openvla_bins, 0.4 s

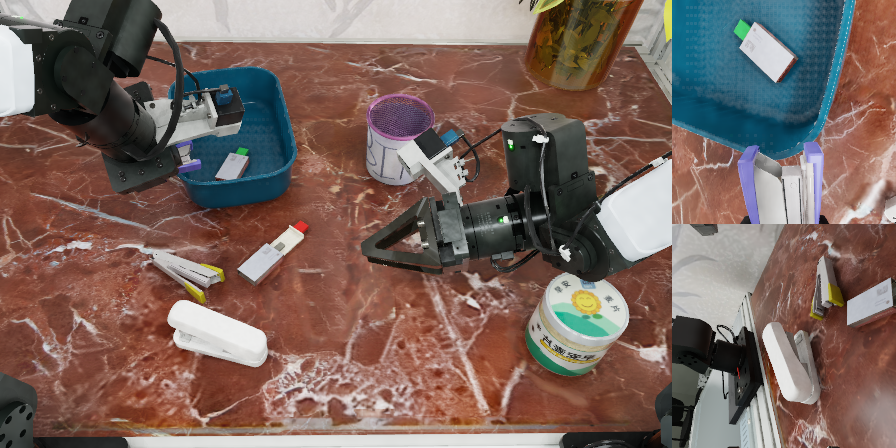R 42 27 588, -97 19 16, 20 21 96, 38. L -198 -71 649, 7 19 98, 35 91 -20, 25. Camera 571, 2 -65 -76

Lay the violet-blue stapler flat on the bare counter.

126 128 127 127 129 129 102 88 132 144 100 131 105 51
